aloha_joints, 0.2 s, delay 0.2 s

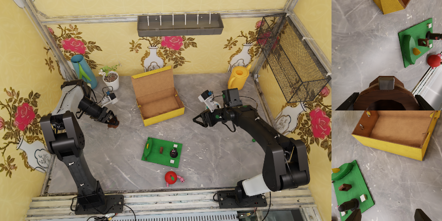R joints 8 85 57 -29 -40 -15, 336 -148 153, 32 69 -65, 65 -66 -38, 59. L joints 9 116 98 -90 34 46, 334 261 139, -17 -60 -78, -47 -65 60, 60. Camera -122 11 919, 55 0 -84, -3 -100 -2
[0.149, 2.031, 1.710, -1.563, 0.600, 0.804, 0.68, 0.143, 1.491, 0.997, -0.502, -0.691, -0.255, 0.67]

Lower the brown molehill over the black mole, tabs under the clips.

[0.092, 1.970, 1.576, -1.553, 0.863, 0.683, 0.56, 0.134, 1.452, 0.880, -0.244, -0.920, -0.330, 0.66]
